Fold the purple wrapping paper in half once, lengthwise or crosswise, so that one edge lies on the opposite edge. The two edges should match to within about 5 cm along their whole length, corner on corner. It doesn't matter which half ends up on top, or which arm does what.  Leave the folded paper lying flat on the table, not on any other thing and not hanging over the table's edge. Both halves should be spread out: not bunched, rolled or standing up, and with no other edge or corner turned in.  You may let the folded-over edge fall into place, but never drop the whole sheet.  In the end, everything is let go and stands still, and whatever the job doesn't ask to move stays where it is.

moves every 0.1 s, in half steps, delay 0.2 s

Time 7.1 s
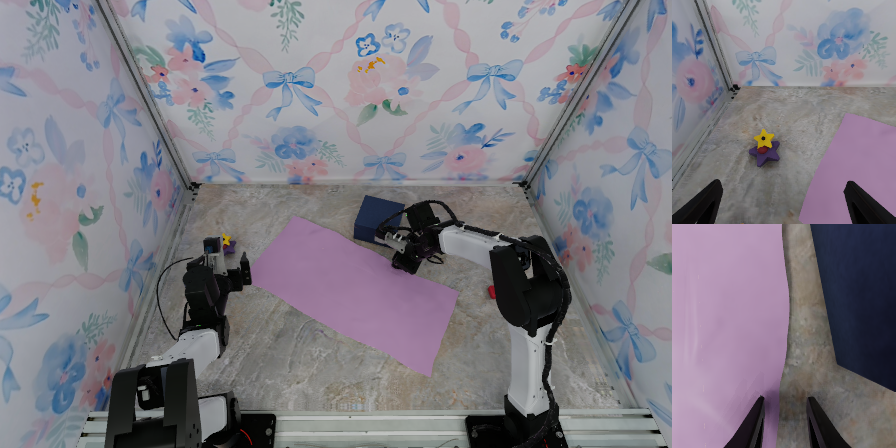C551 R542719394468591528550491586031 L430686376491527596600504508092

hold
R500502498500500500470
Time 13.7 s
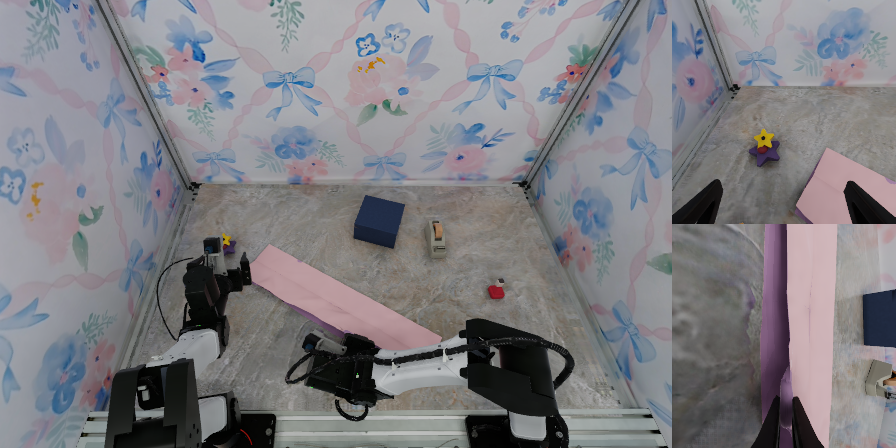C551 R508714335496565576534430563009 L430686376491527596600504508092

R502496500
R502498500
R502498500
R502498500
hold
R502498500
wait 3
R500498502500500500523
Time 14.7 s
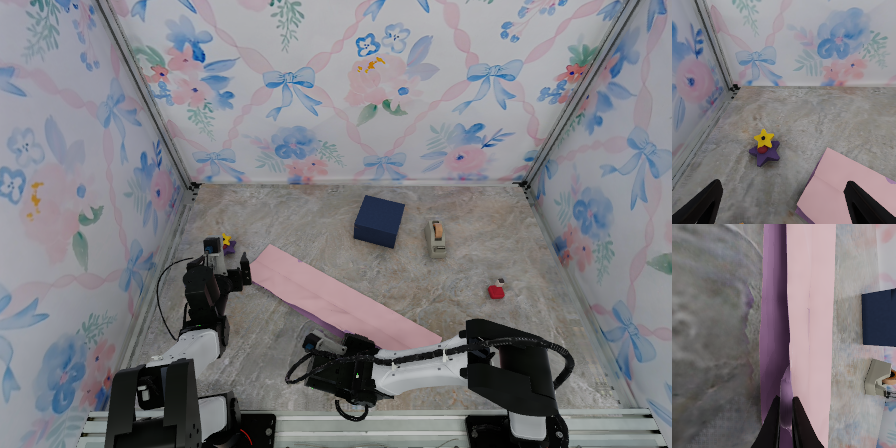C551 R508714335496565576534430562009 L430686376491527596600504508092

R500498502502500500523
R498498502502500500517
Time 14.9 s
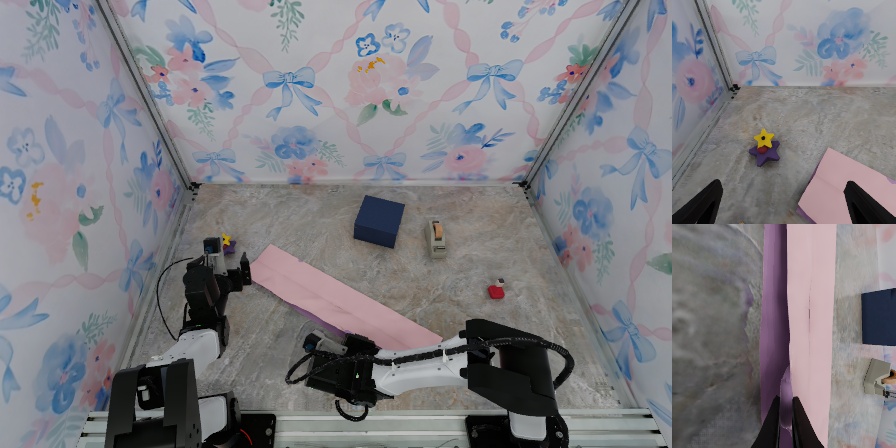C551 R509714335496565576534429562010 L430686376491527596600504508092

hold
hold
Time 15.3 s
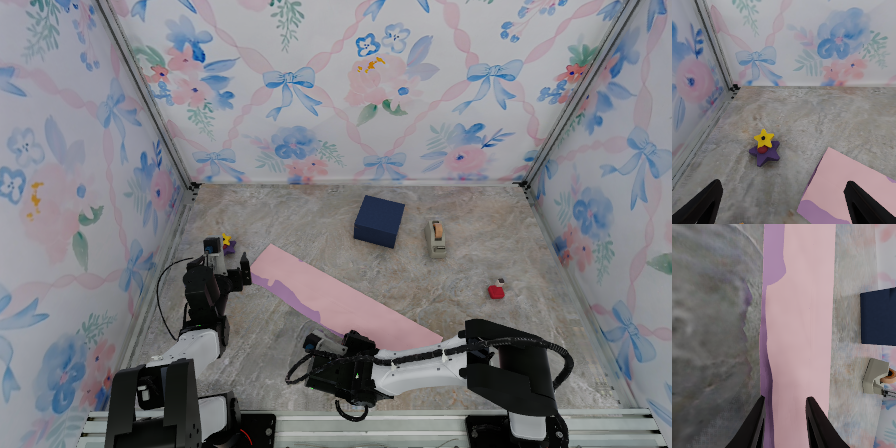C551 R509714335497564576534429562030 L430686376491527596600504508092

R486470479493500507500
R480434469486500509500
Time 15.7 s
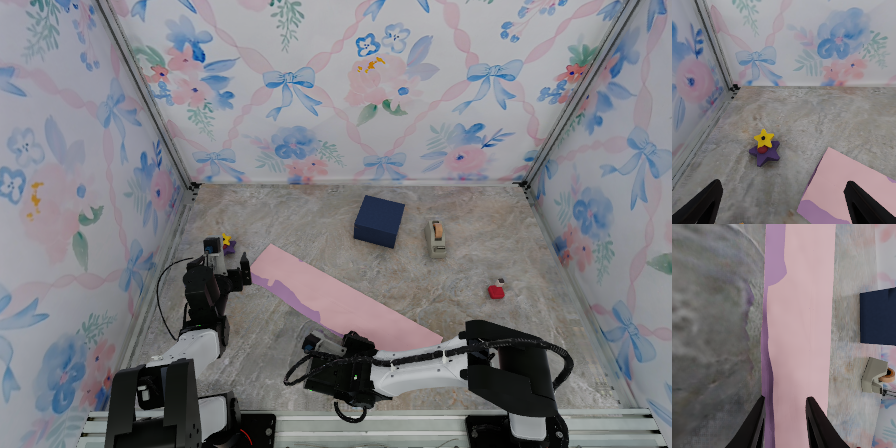C551 R508712334497565576533429562030 L430686376491527596600504508092

R490364471472500519500
R501406476477500512500
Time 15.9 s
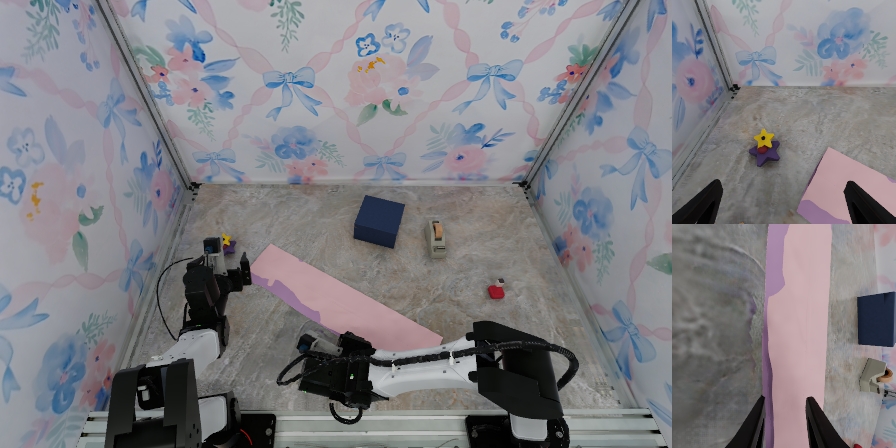C551 R506708332496567574534431564030 L430686376491527596600504508092

R510454480481500504500
R517492485486498497500
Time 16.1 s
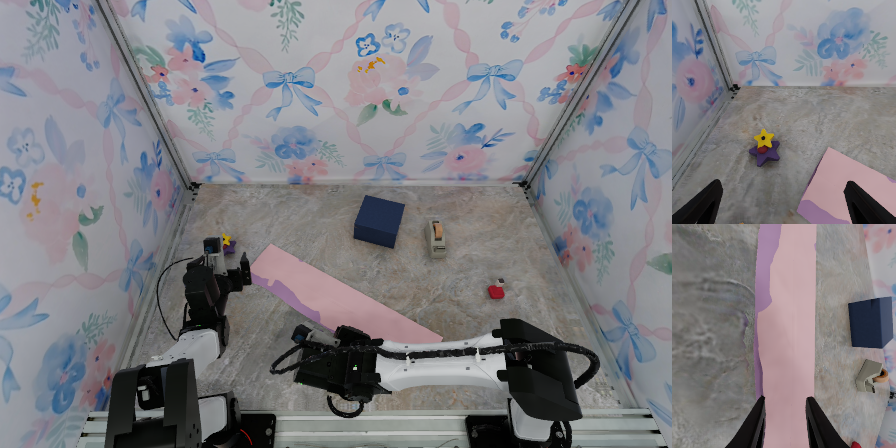C551 R503695331491570571540437567030 L430686376491527596600504508092

R513502488488498498500
R506496491491498502500
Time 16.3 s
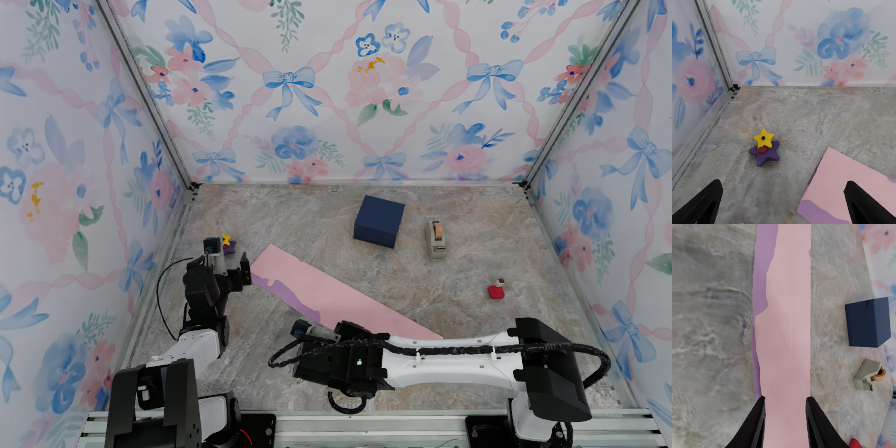C551 R503691330491572569540439568030 L430686376491527596600504508092

R504494493491498502500
R503494495493498505500
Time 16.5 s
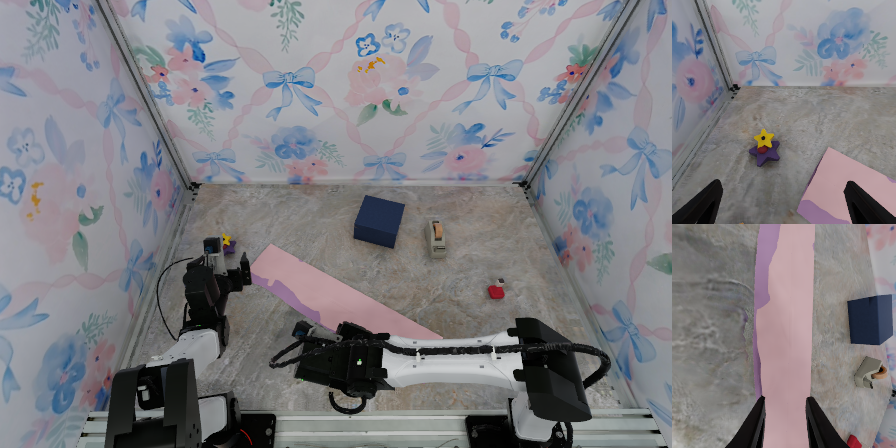C551 R504692329492572568539439569030 L430686376491527596600504508092

R501494494493498505500
R501494494493500505500
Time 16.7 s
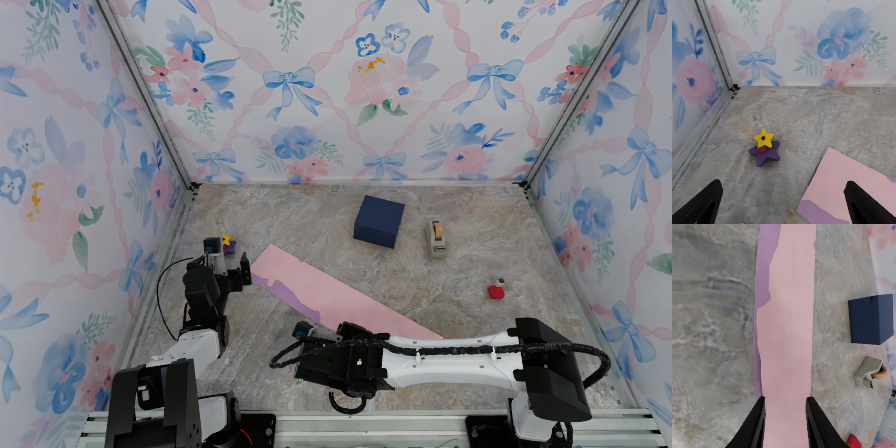C551 R504692329492573568539439569030 L430686376491527596600504508092

R501494494493500505500
R501494494493498505500
R499492494493498505500
R499492496493498505500
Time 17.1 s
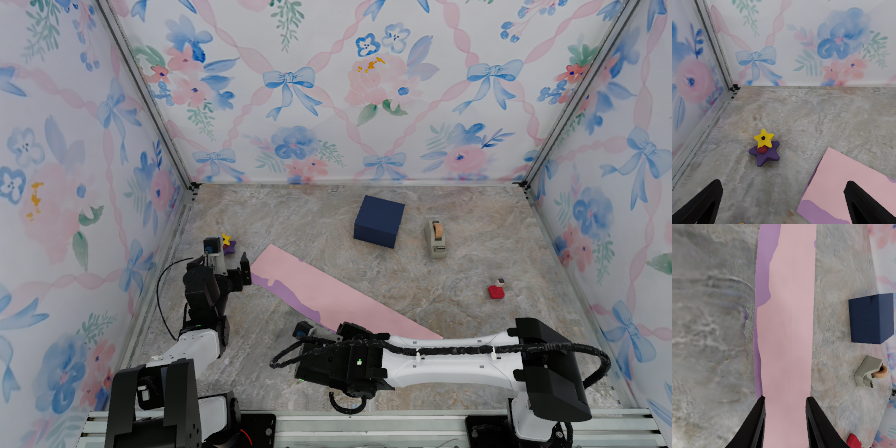C551 R504692329492573568539439569030 L430686376491527596600504508092

R499492496493498505500
R499492496493498505500
R499492496495498505500
R499492496495498505500
R501492496495498505500
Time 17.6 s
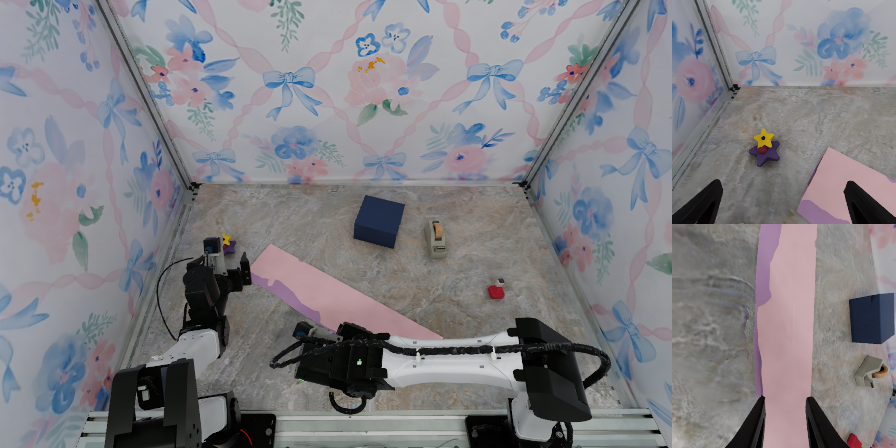C551 R504692329492573568539440570030 L430686376491527596600504508092

R500490498495500505500
R500490498495500505500
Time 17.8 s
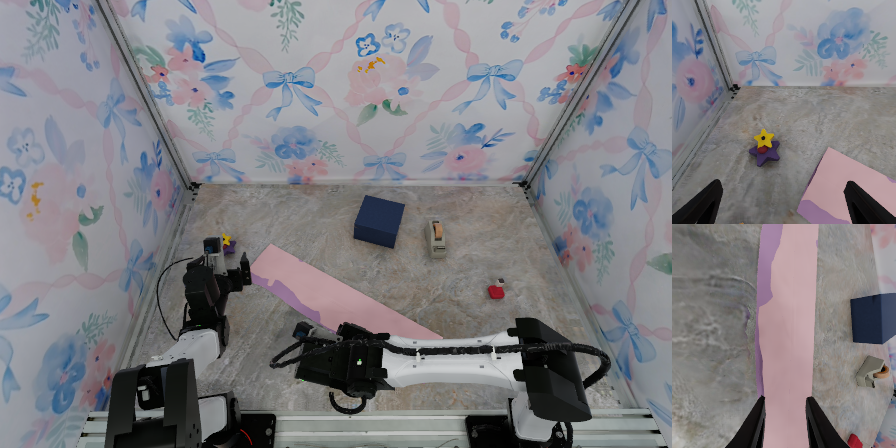C551 R504692329492574567539440570030 L430686376491527596600504508092

R500490498497500505500
R500490498497500505500
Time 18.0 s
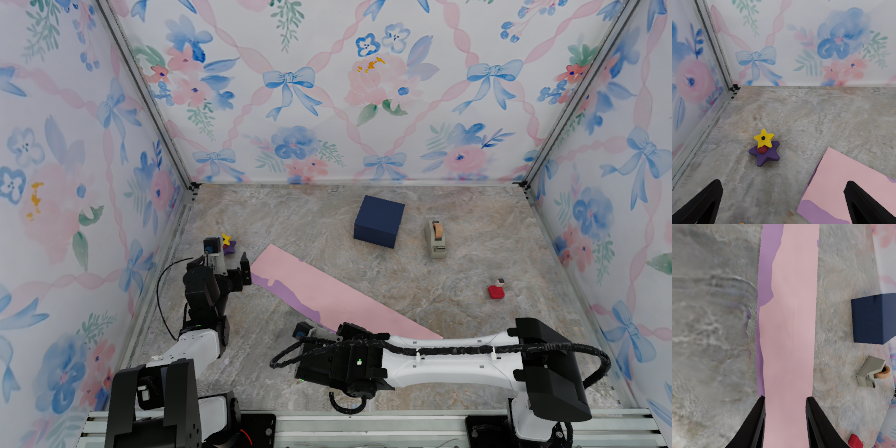C551 R504692329492574567539440570030 L430686376491527596600504508092

R500490498
R500490498
R500490498
R500490498497500505500
R500490498
R500490498
R500490500
R500490500
R500490500
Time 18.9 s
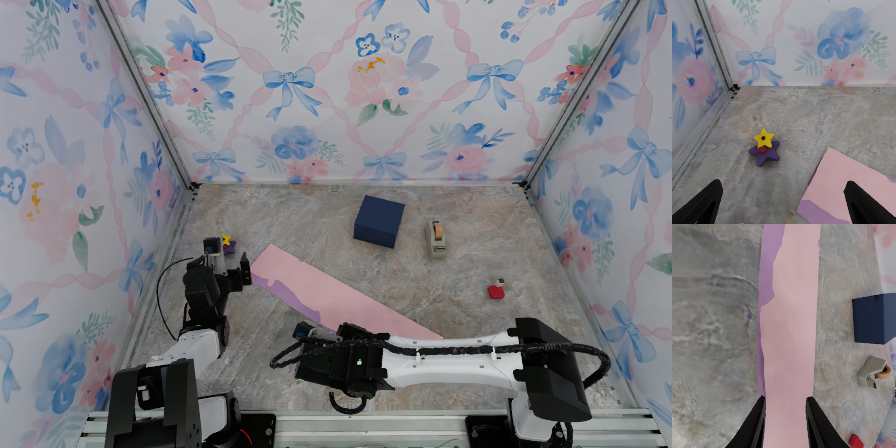C551 R504692329492574567539441571030 L430686376491527596600504508092

R500494498
R500494498
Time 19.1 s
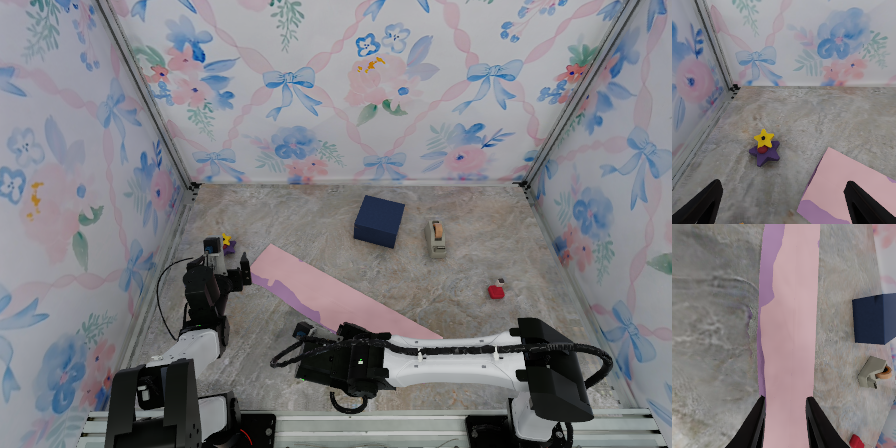C551 R504692328491574566539441571030 L430686376491527596600504508092

R500494500
R500494500
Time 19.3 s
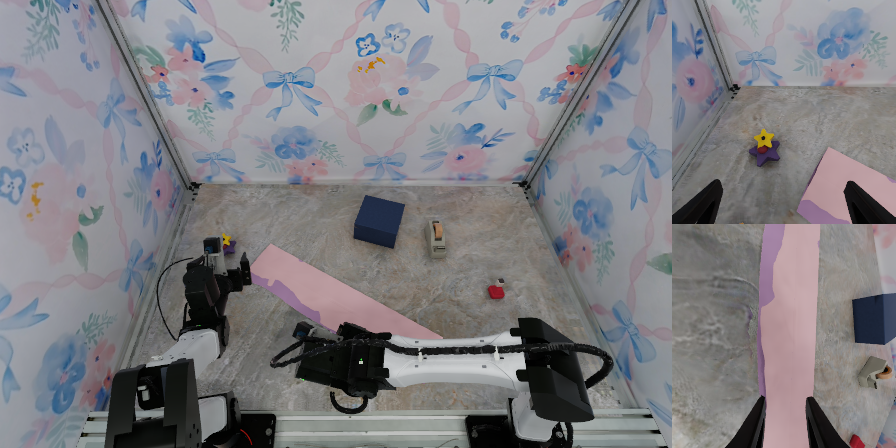C551 R504692328491574566539441571030 L430686376491527596600504508092

done
